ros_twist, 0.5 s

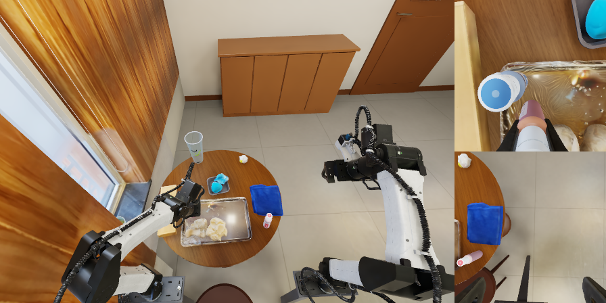R 272 -351 311, 46 2 -89, 3 -100 -1, 94. L 278 191 84, 44 1 -90, 1 -100 0, 23. Camera -100 26 871, 66 0 -75, -3 -100 -3

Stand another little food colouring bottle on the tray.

right_twist: {linear: {x: 0.000, y: 0.000, z: 0.000}, angular: {x: 0.00, y: 0.00, z: 0.00}}
right_gripper: {position: 0.094}
left_twist: {linear: {x: -0.009, y: 0.023, z: -0.014}, angular: {x: -0.01, y: 0.00, z: 0.04}}
left_gripper: {position: 0.017}
